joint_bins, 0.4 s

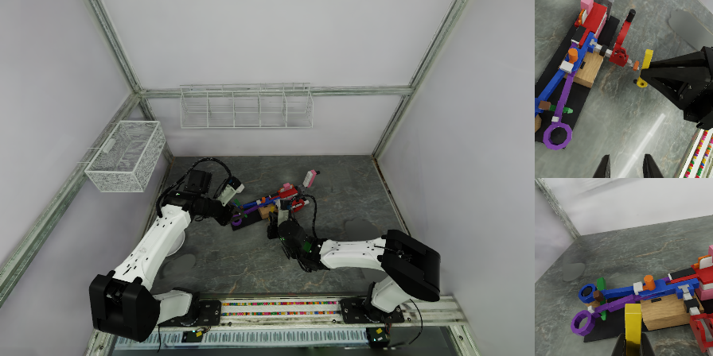R joints 61 93 42 29 34 31, 295 26 158, 86 40 -31, 31 -90 -30, 9. L joints -13 73 64 -52 35 21, 268 144 217, 26 -65 -71, -72 -62 30, 25. Camera -114 58 871, 64 -2 -77, -2 -100 1

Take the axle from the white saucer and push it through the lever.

103 120 113 139 108 93 0 138 112 110 134 114 111 71
